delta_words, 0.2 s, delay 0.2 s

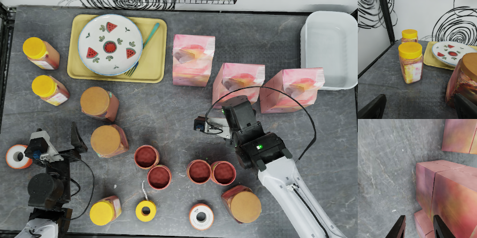R 162 767 123, 3 90 44, 5 -44 90, 39. L -318 757 86, -19 23 96, 98 -3 20, 90. Camera 865, 1 99 15, 100 -1 0

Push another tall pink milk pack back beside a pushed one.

R left 2 down 49 away 6 tipaway 0 open 1
